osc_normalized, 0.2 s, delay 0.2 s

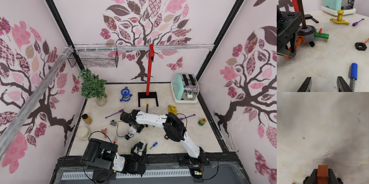R 219 65 35, 11 -11 -99, 67 75 -1, 13. L 100 30 56, 83 -49 -26, -50 -86 -1, 38. Camera -127 63 894, 65 -1 -76, -3 -100 -1

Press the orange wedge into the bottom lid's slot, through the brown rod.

[0.020, -0.020, 0.000, 0.000, 0.000, 0.000, 1.00, 0.000, 0.000, 0.000, 0.000, 0.000, 0.000, 0.11]
